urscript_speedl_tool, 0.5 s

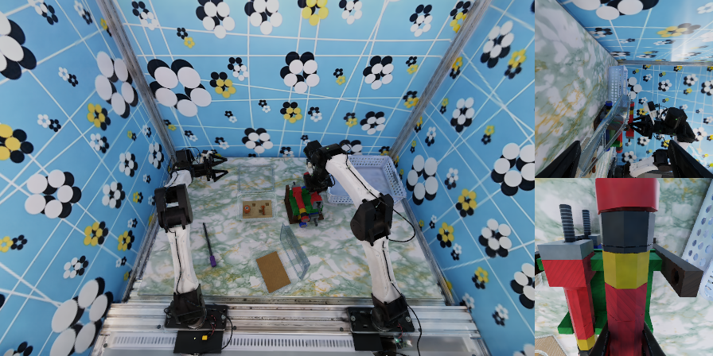R 190 764 555, -4 100 8, 99 2 15, 26. L -197 766 703, 95 10 31, 10 -99 3, 75. Camera 896, 0 77 64, 100 0 0

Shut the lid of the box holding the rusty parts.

speedl(in_tool([-0.008, 0.005, 0.034, 0.00, -0.01, 0.00]), a=5) # right
rq_move(255) # right
speedl(in_tool([0.002, -0.030, 0.039, 0.01, 0.00, 0.01]), a=5) # left
rq_move(50) # left
